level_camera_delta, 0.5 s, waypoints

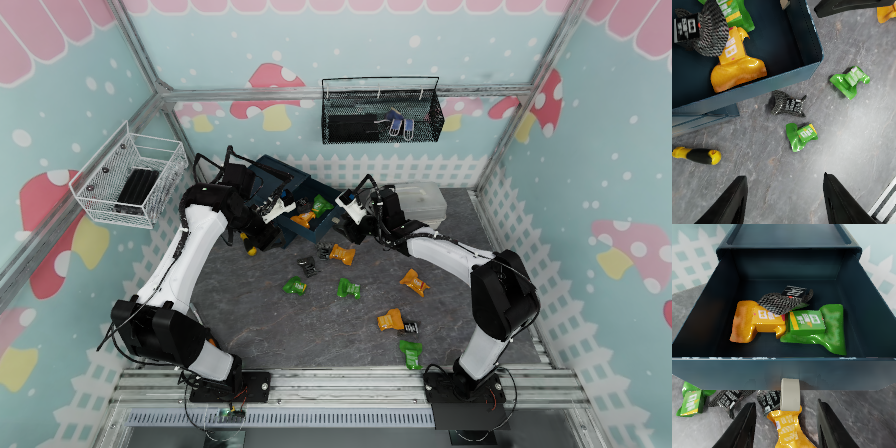R 15 664 541, -74 47 48, 55 0 84, 44. L -162 610 451, 37 89 28, 62 -1 -79, 55. Camera 859, 0 78 63, 100 0 0

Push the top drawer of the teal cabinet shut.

R498500503501500502501 L500500500500500500501
